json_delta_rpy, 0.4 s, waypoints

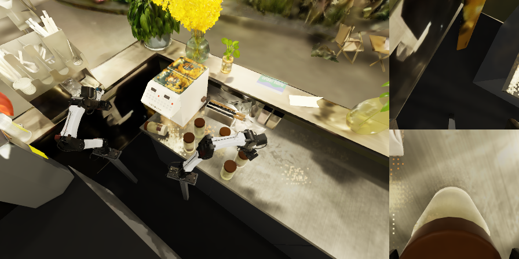R 222 -695 175, 16 -15 -98, -65 -76 1, 93. L 239 351 276, 58 8 -81, 15 -99 1, 93. Camera -357 -505 1226, 52 16 -84, 29 -96 0

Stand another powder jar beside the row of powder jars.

{"right": {"position": {"x": -2.4, "y": 5.6, "z": -26.0}, "rotation": {"roll": 4.3, "pitch": 2.3, "yaw": 0.1}, "grip": 1.00}, "left": {"position": {"x": -1.1, "y": -1.2, "z": -0.9}, "rotation": {"roll": -0.2, "pitch": 0.3, "yaw": -0.5}, "grip": 1.00}}
